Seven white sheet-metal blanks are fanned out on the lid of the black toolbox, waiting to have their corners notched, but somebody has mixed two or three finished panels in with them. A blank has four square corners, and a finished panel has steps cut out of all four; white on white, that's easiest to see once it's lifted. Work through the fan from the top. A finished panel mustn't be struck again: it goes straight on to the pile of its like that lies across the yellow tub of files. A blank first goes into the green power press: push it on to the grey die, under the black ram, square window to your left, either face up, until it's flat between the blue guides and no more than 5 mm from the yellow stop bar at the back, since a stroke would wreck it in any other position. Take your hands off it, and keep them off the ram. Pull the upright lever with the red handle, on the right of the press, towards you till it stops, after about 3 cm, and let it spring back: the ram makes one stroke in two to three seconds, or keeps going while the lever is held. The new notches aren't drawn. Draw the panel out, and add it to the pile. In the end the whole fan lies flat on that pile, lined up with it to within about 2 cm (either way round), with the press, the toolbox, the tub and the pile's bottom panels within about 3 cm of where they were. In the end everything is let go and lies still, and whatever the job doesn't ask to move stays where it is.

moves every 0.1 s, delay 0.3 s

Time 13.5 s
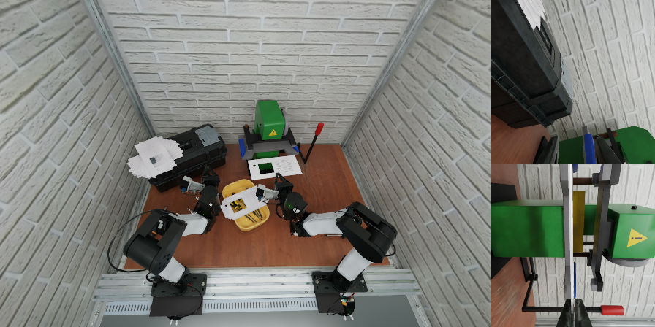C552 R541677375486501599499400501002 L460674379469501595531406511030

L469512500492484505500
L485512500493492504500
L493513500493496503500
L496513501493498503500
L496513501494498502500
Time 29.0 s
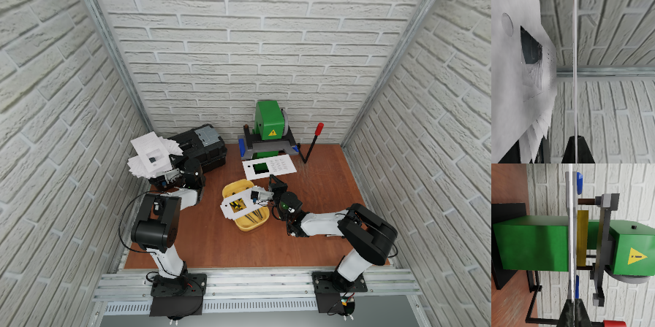C552 R532678370478507597497400507002 L424667391427500569500400501002

R464523453482489495499
R474510467487493498499
R484501480491496500499
R495497491495500501499
R500494497498501502499
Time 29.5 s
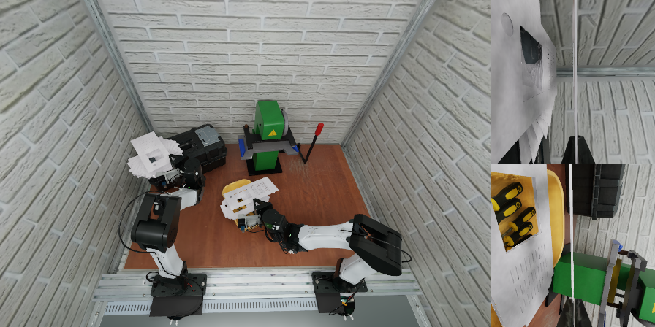C552 R514690348461533586483406528002 L424667391427500569500400501002

R499490498500501504499
R499487500501501505499
R498486500501501505499
R498486500501501505499
R498486500502500505499
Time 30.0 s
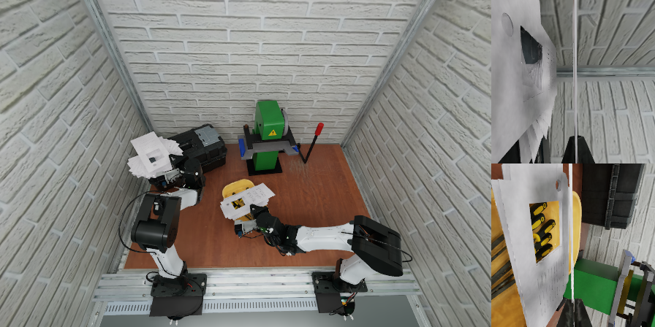C552 R512694344460540583479408534002 L424667391427500569500400501002

R499487501502500504499
R500490501502500503499
R500494501
R499497501
hold
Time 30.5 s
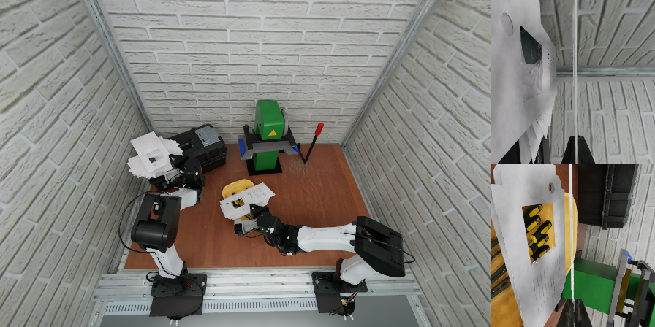C552 R511691344459539583482408534002 L424667391427500569500400501002

hold
hold
hold
hold
hold
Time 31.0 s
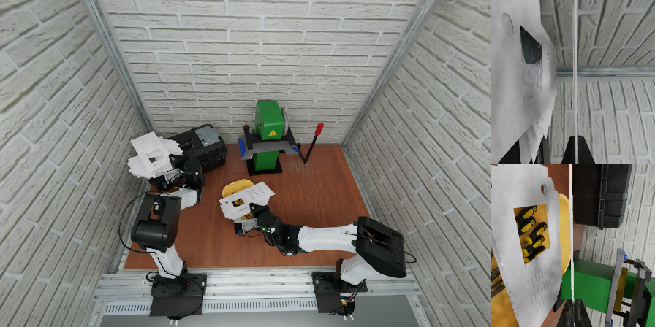C552 R511690344459537583484407533002 L424667391427500569500400501002

R501502500
hold
hold
hold
R501502500
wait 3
R502510499499500498499
R503518498498500497499
R502524497
R501530495498499497499
R501530495498499498499
R500524495
